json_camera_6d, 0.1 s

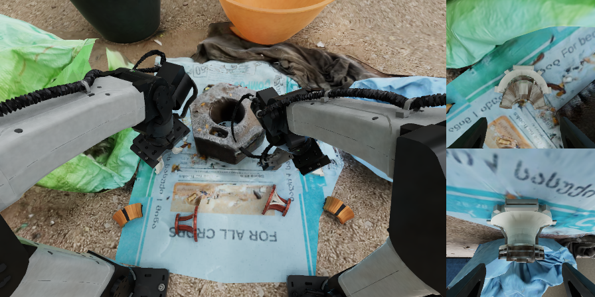R 232 5 551, 65 19 73, -27 -84 47, 82. L -153 -2 544, -19 32 93, 62 -70 36, 77. Camera 571, -2 -47 -88
{"right": {"position": [0.232, 0.005, 0.551], "rotation": [-0.707, 0.501, 0.499, -0.269, -0.843, 0.465], "gripper": 0.082}, "left": {"position": [-0.153, -0.002, 0.544], "rotation": [-0.764, -0.642, 0.061, 0.616, -0.699, 0.363], "gripper": 0.077}}

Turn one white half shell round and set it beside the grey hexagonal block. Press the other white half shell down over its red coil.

{"right": {"position": [0.242, 0.012, 0.566], "rotation": [-0.702, 0.497, 0.510, -0.266, -0.847, 0.460], "gripper": 0.082}, "left": {"position": [-0.153, 0.006, 0.561], "rotation": [-0.759, -0.644, 0.096, 0.630, -0.691, 0.355], "gripper": 0.078}}
